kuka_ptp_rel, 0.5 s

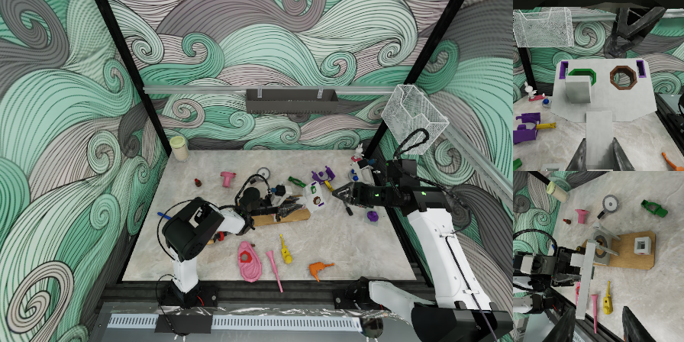R joints -2 64 73 -63 -42 9, 257 -201 289, 45 65 -61, 24 -74 -62, 44. L joints -41 106 45 65 43 -2, 277 -83 200, 12 -99 4, -99 -12 0, 24. Camera -132 66 861, 65 1 -76, 1 -100 0

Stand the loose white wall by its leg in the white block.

R: PTP_REL {A1 3.99, A2 1.47, A3 3.73, A4 -1.08, A5 2.36, A6 5.94}
R: GRIP(44.1)
L: PTP_REL {A1 -0.09, A2 0.11, A3 0.09, A4 -0.01, A5 -0.10, A6 -0.05}
L: GRIP(0.0)
